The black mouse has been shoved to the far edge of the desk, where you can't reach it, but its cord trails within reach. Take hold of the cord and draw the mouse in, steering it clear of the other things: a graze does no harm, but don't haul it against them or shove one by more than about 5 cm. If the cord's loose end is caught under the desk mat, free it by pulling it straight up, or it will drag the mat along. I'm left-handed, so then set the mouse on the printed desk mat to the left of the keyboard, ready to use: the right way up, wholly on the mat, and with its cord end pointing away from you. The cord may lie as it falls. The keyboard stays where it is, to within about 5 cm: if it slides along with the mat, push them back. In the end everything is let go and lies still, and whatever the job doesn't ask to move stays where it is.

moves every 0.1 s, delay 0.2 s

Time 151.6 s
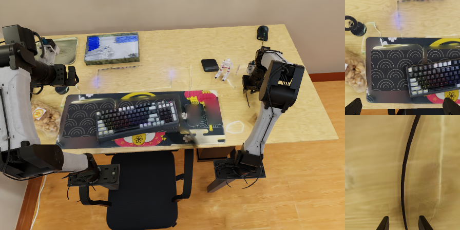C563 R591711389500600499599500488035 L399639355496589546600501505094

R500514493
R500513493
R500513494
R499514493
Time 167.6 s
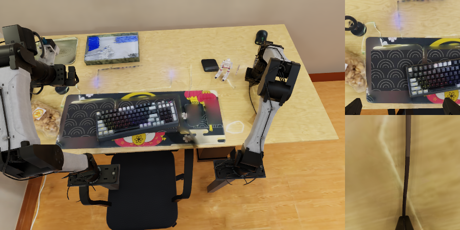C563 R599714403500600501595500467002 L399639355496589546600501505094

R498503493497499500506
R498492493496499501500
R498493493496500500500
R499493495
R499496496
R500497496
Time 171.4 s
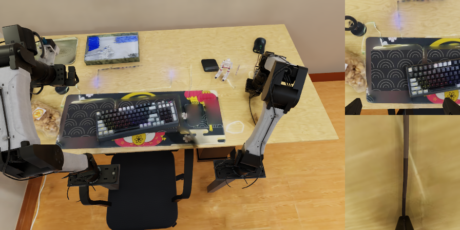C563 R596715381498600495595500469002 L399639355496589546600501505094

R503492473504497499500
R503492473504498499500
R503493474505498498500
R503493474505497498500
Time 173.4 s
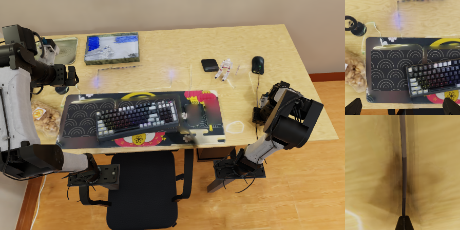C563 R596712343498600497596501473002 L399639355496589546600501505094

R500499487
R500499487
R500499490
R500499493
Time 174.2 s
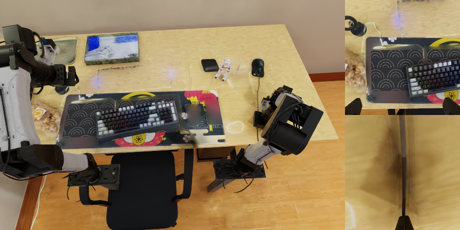C563 R596712339499600498597501474002 L399639355496589546600501505094

R500500498
R500500498
R500500498
R500500498
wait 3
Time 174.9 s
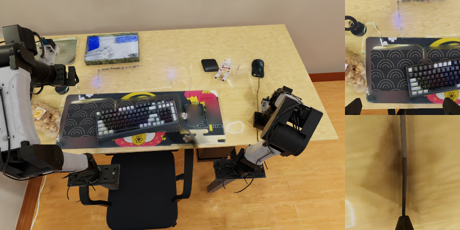C563 R595712338499600498597501475002 L399639355496589546600501505094

hold
hold
R500500500500500500523
R500500500500500500523
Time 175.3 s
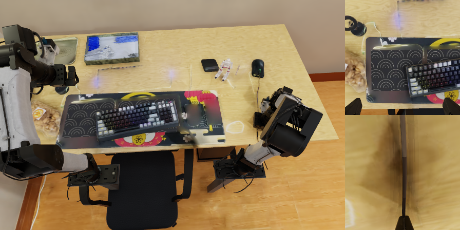C563 R596712338499600498597501475002 L399639355496589546600501505094

R500500500500500500514
hold
hold
hold
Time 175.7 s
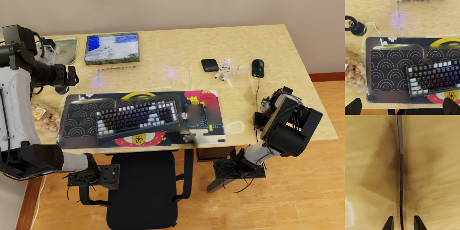C563 R596712338499600498597501475025 L399639355496589546600501505094

R502483507500500499540
R503468514500500500540
R507457532503500499540
R509455546506500498530
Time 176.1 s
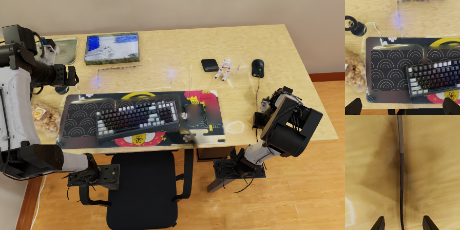C563 R596710339499600498597501475064 L399639355496589546600501505094

R506470547505500499520
R503485543504501501506
R502495539503502502500
R504494542505502502500
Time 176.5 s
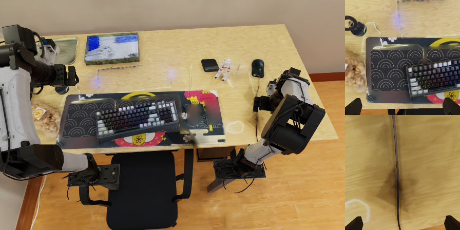C563 R601697355504600507597498477094 L399639355496589546600501505094

R505492548508502501500
R506491550509501501500
R505493552509501500500
R506494554510501500500
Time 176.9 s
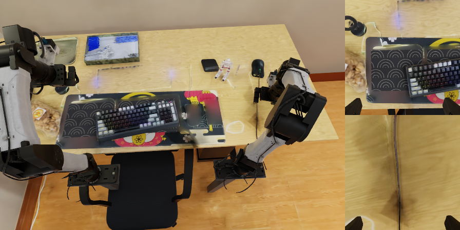C563 R603695368504599513597499477094 L399639355496589546600501505094

R506495555511501500500
R507496555511501500500
R507497556510501500500
R507497557510501500500
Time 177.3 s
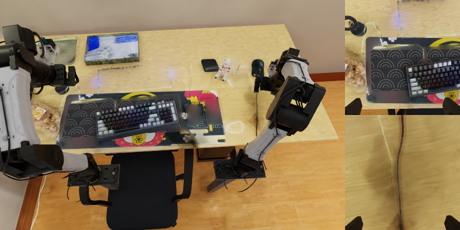C563 R605693380506598520597499477094 L399639355496589546600501505094

R507500557510500500500
R506501556510500500500
R506503556510500500500
R506504557510500500500
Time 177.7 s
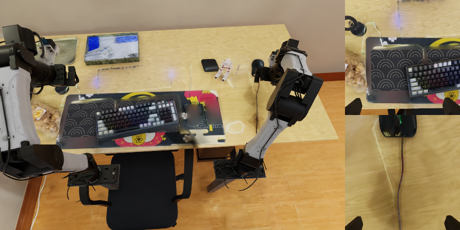C563 R608692395507596527597499477094 L399639355496589546600501505094

R505505554510500500500
R504505549509501500500
R502504542508501501500
R500503532507500501500
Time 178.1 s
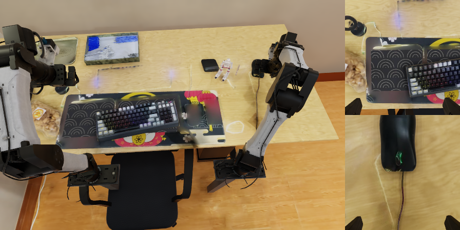C563 R611694410509594534597499477094 L399639355496589546600501505094

R500503528506500501500
R499503526506500501500
R499503528506500501500
R498504526505500501500
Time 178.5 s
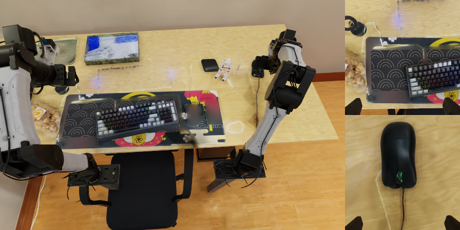C563 R612694414510593537597499477094 L399639355496589546600501505094

R498504525505500501500
R498504524505500501500
R498504523505500501500
R498504523505500501500
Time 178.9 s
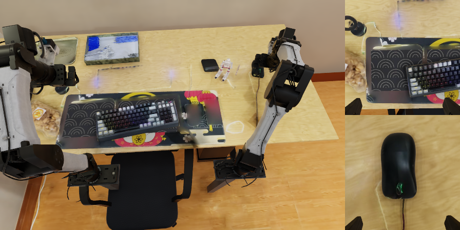C563 R613694418510592538597499477094 L399639355496589546600501505094

R497504521505500501500
R497503518504500502500
R496503516504500502500
R496503515503500502500
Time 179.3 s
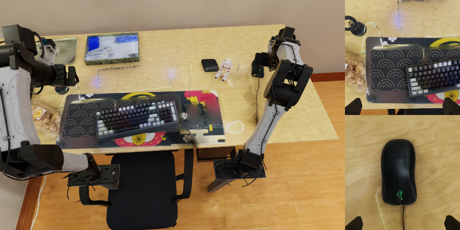C563 R613695420510591540597499477094 L399639355496589546600501505094

R496504513503500502500
R496504513503500502500
R496505512503500502500
R496504512503500502500
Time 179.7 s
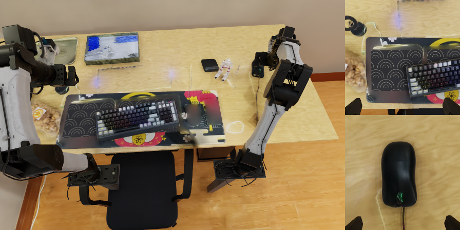C563 R614694421510591540597499477094 L399639355496589546600501505094

R496504512503500501500
R496504512
R496505512
R496505512
R496505512
R496505511
R496505511
R496505511
R499516521502499502500
R501527530502498502500
R501527529502498502500
R501528525
R500520523
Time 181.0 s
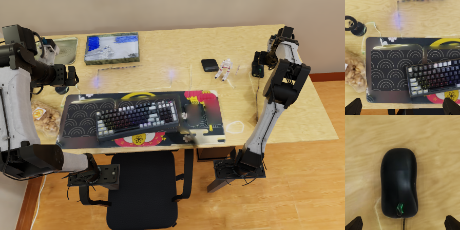C563 R615700426509591540597500477094 L399639355496589546600501505094

R501511523504498500500
R499512520504498500500
R498514516503499500500
R498515516
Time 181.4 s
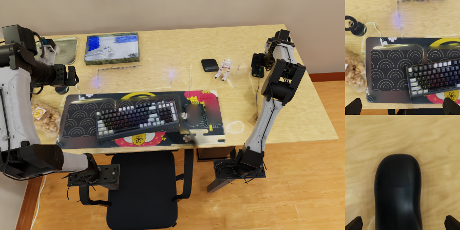C563 R615705430509591540597501478094 L399639355496589546600501505094

R498512515
R498510514
R499508514
R499508514
